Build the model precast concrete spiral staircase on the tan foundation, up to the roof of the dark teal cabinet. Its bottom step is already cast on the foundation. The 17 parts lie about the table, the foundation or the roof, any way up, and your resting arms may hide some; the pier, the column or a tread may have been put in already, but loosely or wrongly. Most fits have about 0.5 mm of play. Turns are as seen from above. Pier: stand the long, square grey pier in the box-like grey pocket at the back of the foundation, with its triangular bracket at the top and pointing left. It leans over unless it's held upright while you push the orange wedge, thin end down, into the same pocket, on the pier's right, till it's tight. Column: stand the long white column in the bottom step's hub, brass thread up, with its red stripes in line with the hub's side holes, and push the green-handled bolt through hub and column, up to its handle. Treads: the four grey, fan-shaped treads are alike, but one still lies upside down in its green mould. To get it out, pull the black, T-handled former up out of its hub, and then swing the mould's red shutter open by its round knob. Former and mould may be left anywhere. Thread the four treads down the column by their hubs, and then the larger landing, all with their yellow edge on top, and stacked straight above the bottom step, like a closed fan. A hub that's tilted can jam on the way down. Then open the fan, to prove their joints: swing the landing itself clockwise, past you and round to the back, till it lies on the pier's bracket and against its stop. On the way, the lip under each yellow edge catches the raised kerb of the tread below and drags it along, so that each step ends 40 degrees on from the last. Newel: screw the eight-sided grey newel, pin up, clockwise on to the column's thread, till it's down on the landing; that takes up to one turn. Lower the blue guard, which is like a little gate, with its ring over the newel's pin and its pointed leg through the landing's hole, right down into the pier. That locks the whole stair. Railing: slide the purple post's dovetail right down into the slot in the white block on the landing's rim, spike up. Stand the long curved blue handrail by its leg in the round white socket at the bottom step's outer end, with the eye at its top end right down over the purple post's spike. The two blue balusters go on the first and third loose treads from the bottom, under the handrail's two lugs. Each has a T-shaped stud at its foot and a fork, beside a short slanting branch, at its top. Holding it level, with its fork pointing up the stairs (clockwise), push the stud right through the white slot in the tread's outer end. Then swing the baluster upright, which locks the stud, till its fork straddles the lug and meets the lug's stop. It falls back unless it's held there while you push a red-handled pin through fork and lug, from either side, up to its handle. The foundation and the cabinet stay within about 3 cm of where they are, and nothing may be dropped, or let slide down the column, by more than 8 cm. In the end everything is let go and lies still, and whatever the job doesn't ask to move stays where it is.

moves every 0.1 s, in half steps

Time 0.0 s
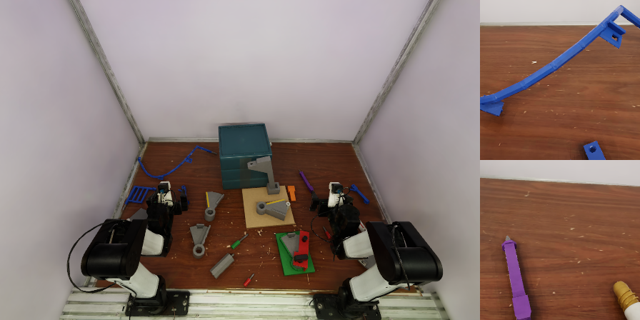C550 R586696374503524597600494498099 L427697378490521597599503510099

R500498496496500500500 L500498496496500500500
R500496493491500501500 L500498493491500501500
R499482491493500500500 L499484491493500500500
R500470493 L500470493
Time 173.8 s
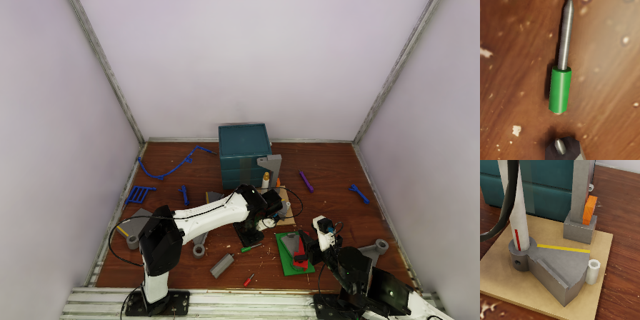C550 R551676328461531587591499541044 L502697324496600499546501411040

R510474489503502505500 L508512498505508497500
R509476492501504506500 L508514498503508498500
R515480498500506504500 L504514500503506498500
R514486501501506502500 L504512502
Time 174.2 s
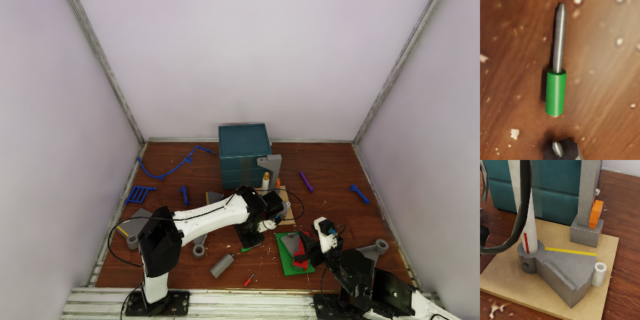C550 R550674326459530586590500543044 L502697323497600499544501410040

R514486501501506502500 L504512502
R513488502 L504512502
R513488502500506500500 L504510502
R511490503 L503506501
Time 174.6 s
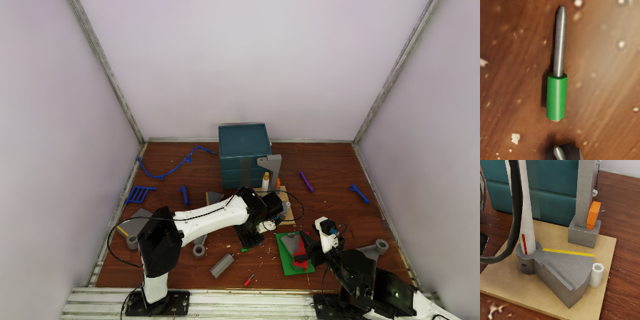C550 R551673326460529587591501542044 L503698323497600500543502410040

R507492500 L503504501
R506500501
R503502501
hold
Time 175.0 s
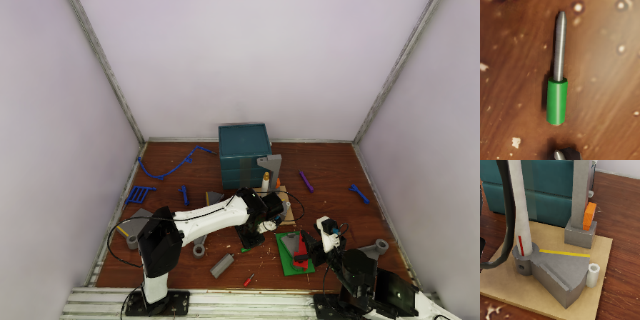C550 R552673326461529587591500541044 L503699323498600501543502410040

hold
hold
L504528502500506500500
L511554507501510497500
L511550507501510497500
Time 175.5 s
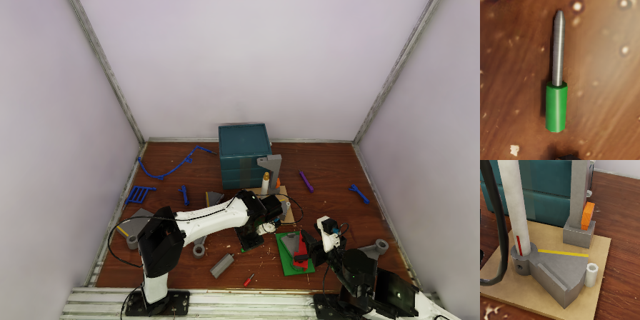C550 R552673327461530587592500540044 L503702323498600501541502409040

L512554509501508497500
L511556507
L505564504
L505552504
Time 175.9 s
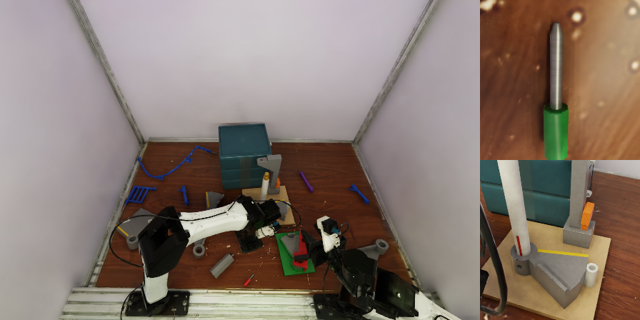C550 R552673327461530587592500540044 L503709323499600502538502408040

L505546504498500504500
L505542504
L498542501
L496542500496500505500
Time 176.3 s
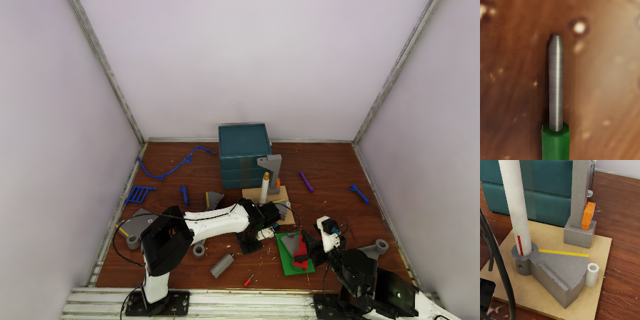C550 R552673326461530587591500541044 L503712323499600502538502407040

L498534501
L498532501496500505500
L494534499497498507500
L491536496495498508500
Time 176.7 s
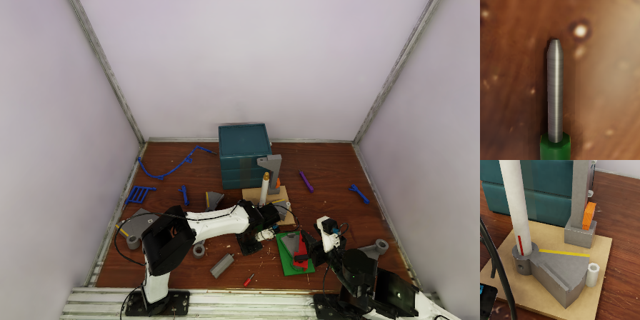C550 R552673326461530587591501541044 L503714323499600502538502407040

L489536497495498508500
L494530499495498508500
L496524500496498505500
L498520501496498505500
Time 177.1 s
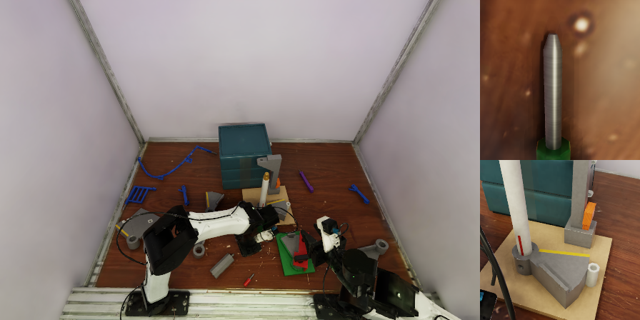C550 R552673326461530587591501541044 L502716323498600501538502407040

L498518501
L496518500496498505500
L496518500496498505500
L498516501
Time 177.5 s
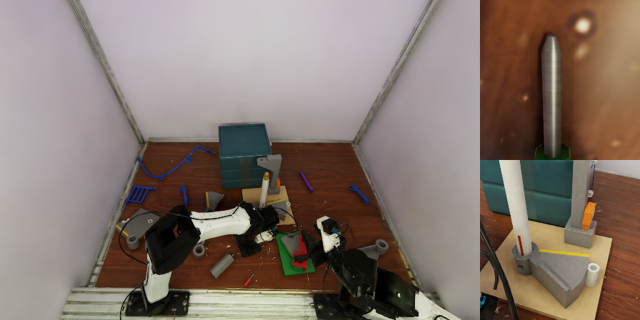C550 R552673326461530587591501541044 L502718323496600500538502407040

L500508500
hold
hold
L502498503
hold
hold
hold
L503498501
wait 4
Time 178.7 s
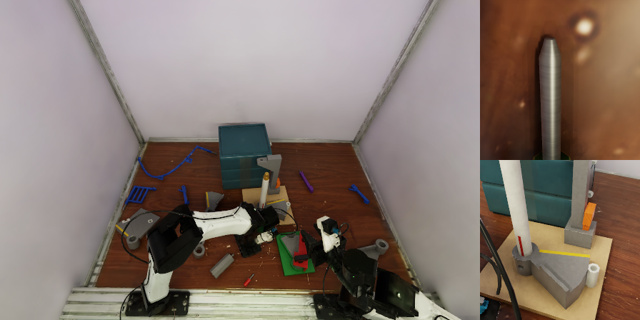C550 R552673326461529587591501541044 L502719323495600500537501407040

L501498502502500499460
L501498502500500500460
L500498500500500500481
L500498500500500500487
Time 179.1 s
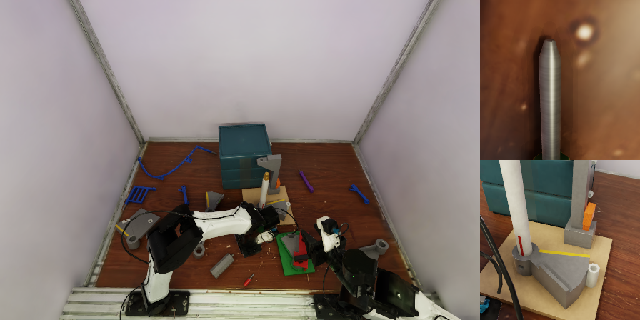C550 R552673326461529587591501541044 L502718323496600500537501407014

L499500498500500500487
L497500499500500500487
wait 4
R486500499496490490500 L493478493498500504490
R472500501494480483500 L488456488496498505490
R461504505489468471500 L496434493492488498490
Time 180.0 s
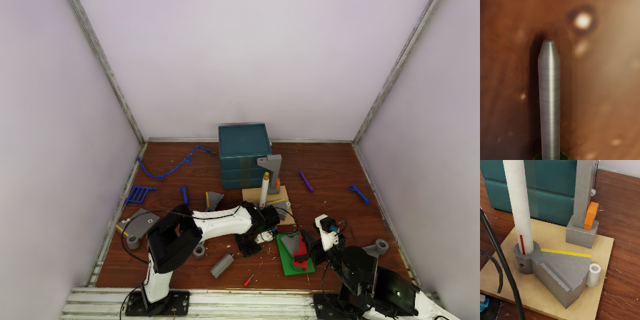C550 R551672327460533586590498543044 L501717322494600499538501407014

R453510508488460465500 L506418499491478489490
R453516508486454466500 L514412501489468479490
R451518504487448471500 L518414503487460475490
R455520504488446477500 L515424502485456472490
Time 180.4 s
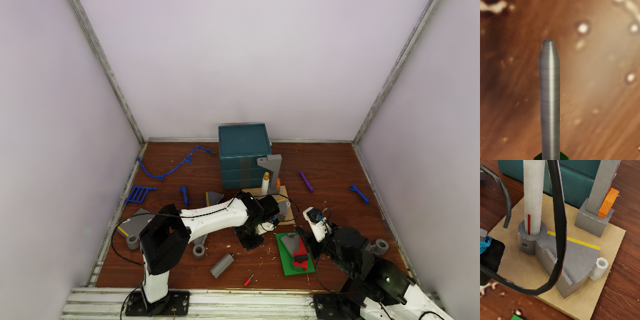C550 R548674331456547576582487555044 L505706324504600495550494414014

R457520503490444483500 L518432503484454470490
R462522502491444489500 L515442502483454468490
R465522500492444495500 L518446503483454468490
R469520500498444504500 L519456505484454466490
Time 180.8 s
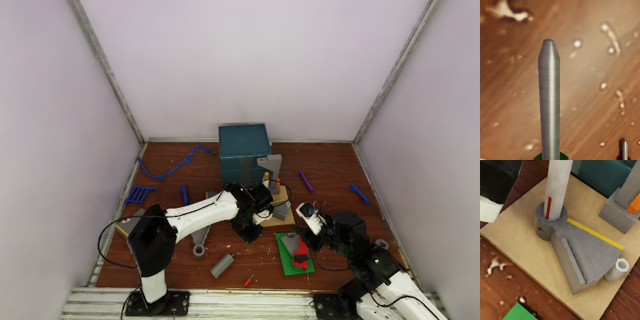C550 R547679335447556564570487570044 L507699325518598491567481428014

R474518500502444508500 L518466506484454466490
R479518501509446515500 L518478506484454466490
R485524498512448519500 L522482510485454464490
R492534495512452523500 L528486511487454463490
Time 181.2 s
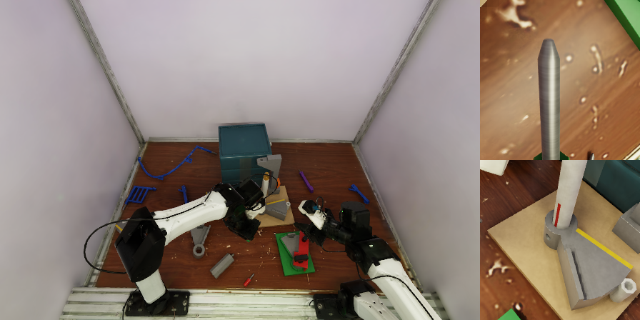C550 R548682339434552555559488580044 L507697326532594490578467447014

R498538492516454526500 L531488516488454461490
R503536489517460527500 L538492519489454460490
R506534487517466527500 L540494523491454459490
R503526482512474523500 L548498525491454459490
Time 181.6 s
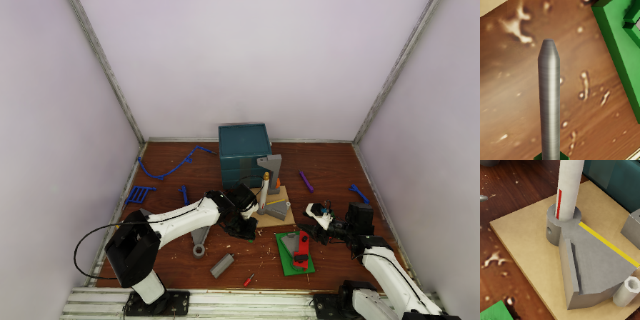C550 R552689342424542550551491586044 L510700327546589493583454469014

R500524481507482519500 L553498526493456458490
R491516477502486515500 L559500527493456458490
R488514477499488510500 L562500528493458458490
R485512476496490509500 L565500526495462461490
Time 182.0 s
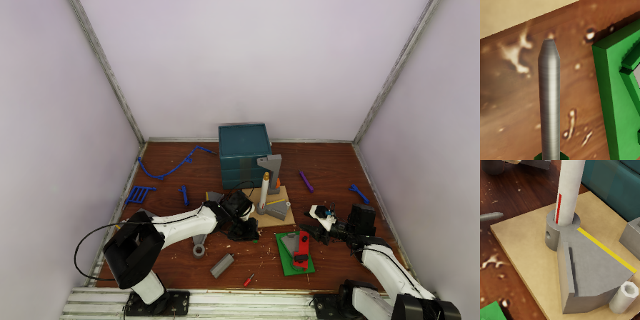C550 R553690342421537549548489587044 L514705330558582500581443491014

R488514477494490509500 L567502525496464463490
R488516477493492507500 L563510518495472468490
R490518476490492506500 L556520515494476475490
R491516477491494505500 L540514515498482482490
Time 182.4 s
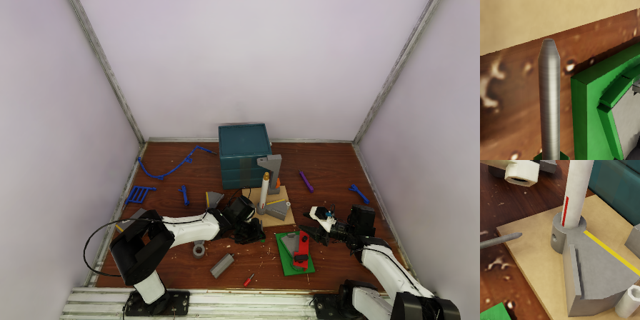C550 R553691341419535547546490588044 L521709332566575505575434505014

R492512484493496504500 L531508521501488486490
R495508489493498504500 L524504523502492487490
R499504494 L518508526501494490490
L514506519500496493490
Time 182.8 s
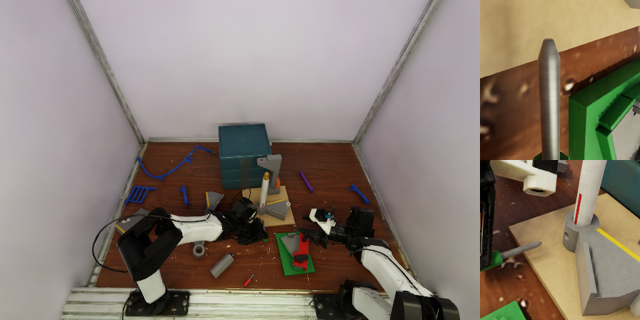C550 R552692339418535545545493589044 L524711333567574506573433509014

L513500520503498493490
L511494526503498493490
L512492530505500492490
L513492532505500492490
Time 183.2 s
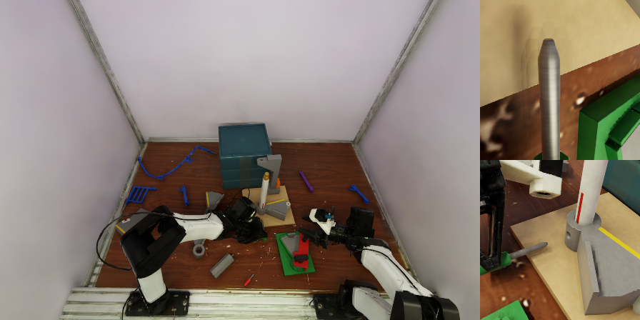C550 R552692339417535544545494589044 L523713335567574507573433511014

L513490525505502492490
L513488518505504492490
L513488513505504492490
L515488512505504492490
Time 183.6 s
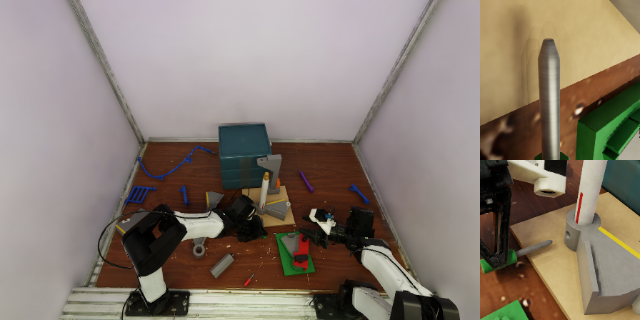C550 R552692339417535544545494589044 L523713336567574507573433512014

L513490510506504494490
L513490510506504494490
L511490510506502494490
L508492509504502495490
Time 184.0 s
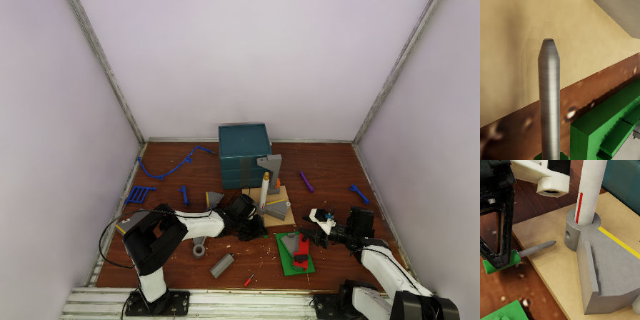C550 R552692339417535544545494589044 L524712337568573507572432510014

L506494506
L504496502
hold
hold
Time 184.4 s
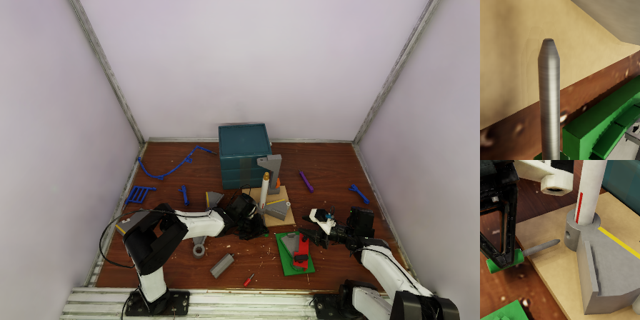C550 R552692339417535544545494589044 L525711338569572508571431509014

hold
L499500506500498500490
L497502511503496501490
L498502513
L498504515
L495504519504494502490
L496504517504494502490
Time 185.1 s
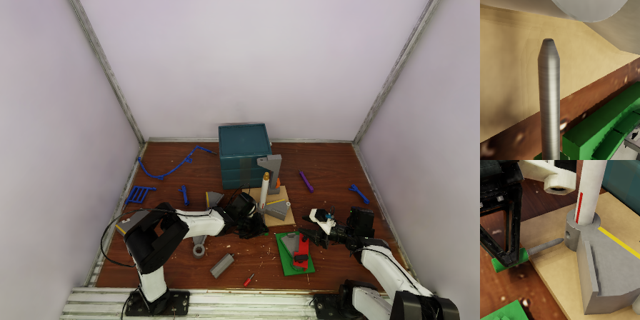C550 R552692339417535544545494589044 L525712339569572509571430509014

L496502512
L498502508
L498502508
L497502507
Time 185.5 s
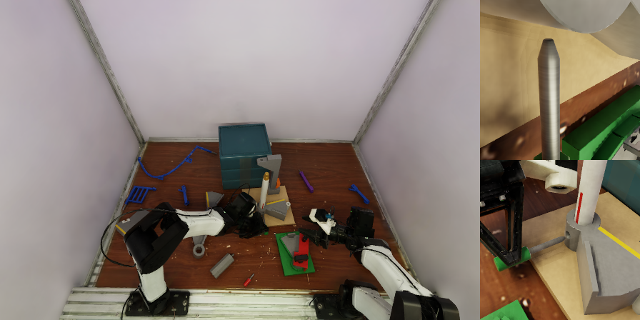C550 R552692339418535544545494589044 L525712340569572510571430509014

L497502507
L497502507
L498502504
hold
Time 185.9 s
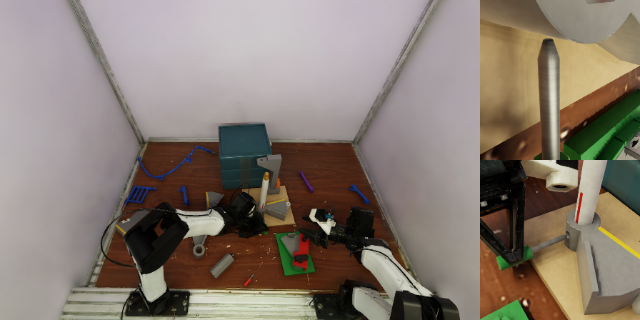C550 R552692339418535544545494589044 L525712341568572511572431509014

hold
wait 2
L499502506
L498502508497502499490
L498502513
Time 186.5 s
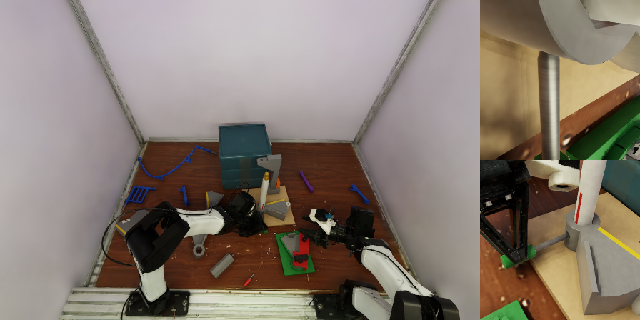C550 R552692339418535545545493589044 L524712343568572512571431510014

L498500513
L496502505
L497504502
L497502502497504502490
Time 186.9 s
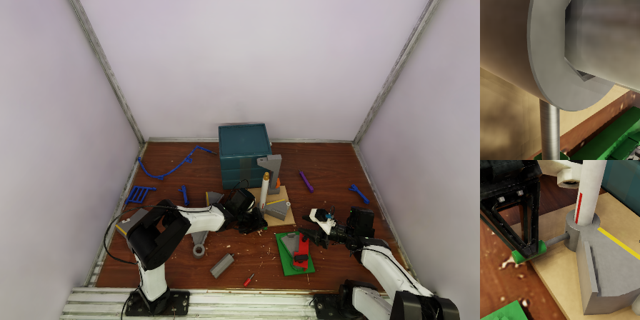C550 R552692339418535545545493589044 L524712346569572513571430510014

L497502502
L497504502
L496504505
L495504503
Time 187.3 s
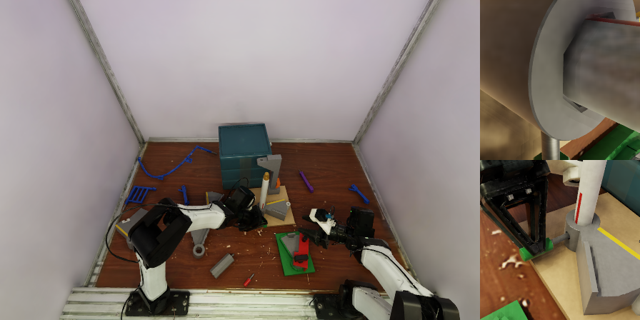C550 R552692339418535545545493589044 L524712348569572513571430510014

L495502503497506502490
L495502503497506502490
L497504502497504502490
L497504502
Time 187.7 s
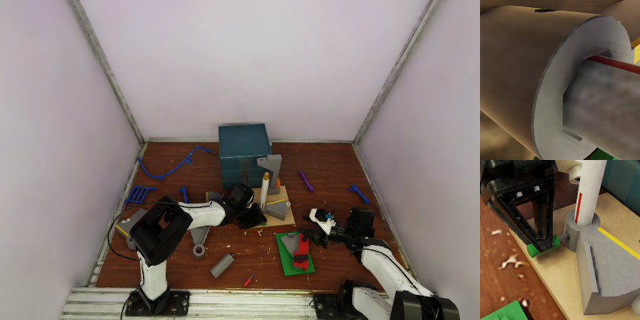C550 R552692339418535545545493589044 L524712350568572513571430510014

L497504502
L496504500
L497504502497506502490
L495502503497506502490
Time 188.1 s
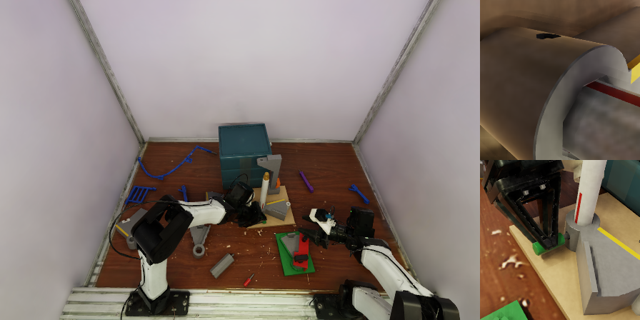C550 R552692339418535545545493589044 L524712352568572513571431510014

L497502502497504502490
L497502502
L495502503
L495502503
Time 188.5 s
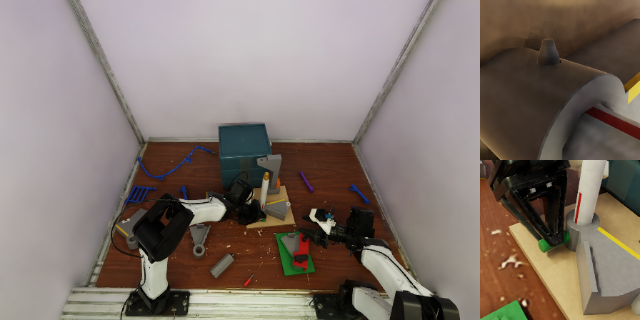C550 R552692339418535545545493589044 L523712354568572512571431510014

L496502505
L496502509
L496502512
L496502517
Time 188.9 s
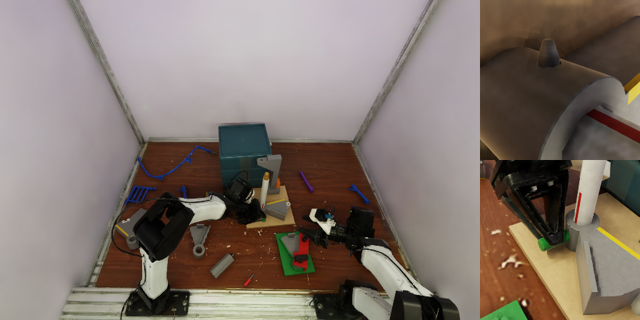C550 R552692339418535545545493589044 L523712353568572510572431510014

L500500500
L500500500500500500490
hold
hold
L500500500500500500517
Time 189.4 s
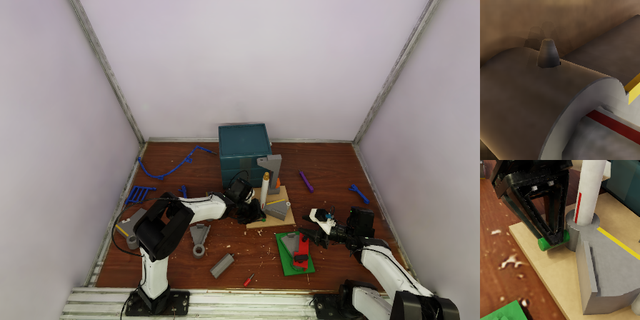C550 R552692339418535545545493589044 L523712353568573509572431510015

L498500501500500500517
L498500501500500500515
hold
hold
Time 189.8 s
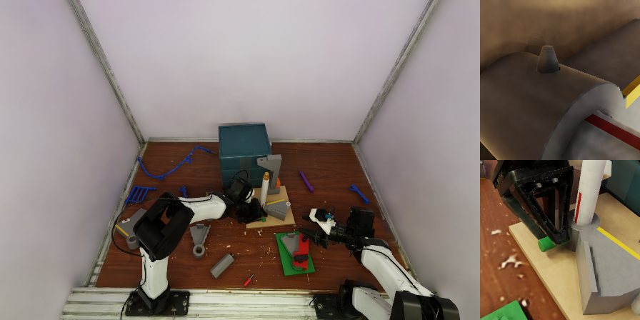C550 R552692339418535545545493589044 L523711354568572510572431510030

hold
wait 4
R492496502494508499488 L483488492
R484492505488518500488 L466476486498502504500
R472486503484524501494 L450462491500502504500
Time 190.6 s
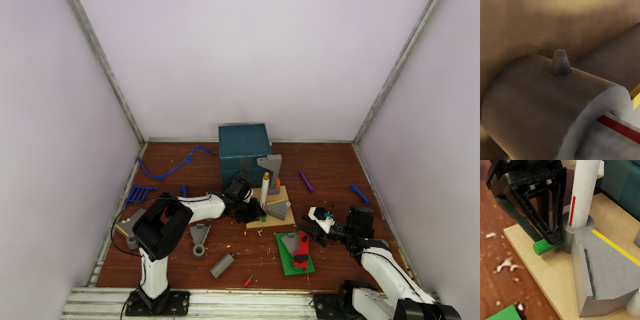C550 R550690340420536547548493587033 L521711355567573510573432511030

R466488498479530501500 L444446492505502504500
R465500496473534502500 L446446500509500504500
R467504497473540502500 L450456503510500505500
R468510498473542502500 L451468504512500509500
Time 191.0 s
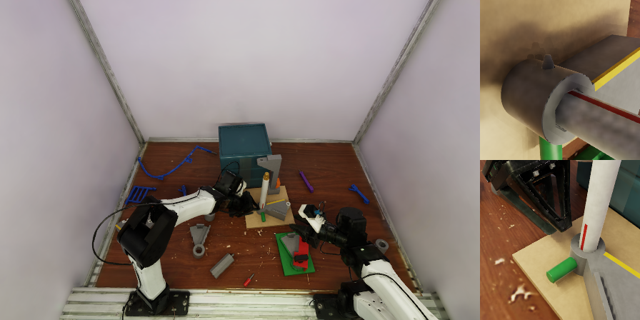C550 R542685338424539552556497583033 L514702358567573515573432508030

R469510500475542501500 L450474507513500510500
R472510503475544501500 L451470509516498511500
R473506505478544502500 L451464511516498511500
R470496509480546503500 L450462510516498511500
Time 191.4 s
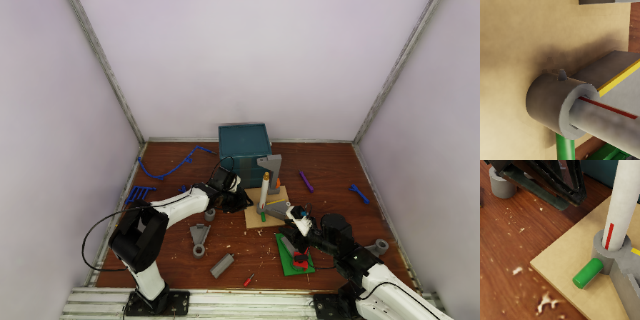C550 R533686335431545556565505576033 L508699361564574521575434505030

R468488513483548503500 L448462511516498511500
R460488511482552504500 L451460511518498510500
R458494507479554504500 L451458511518498510500
R451500504479556504500 L452458510518498510500
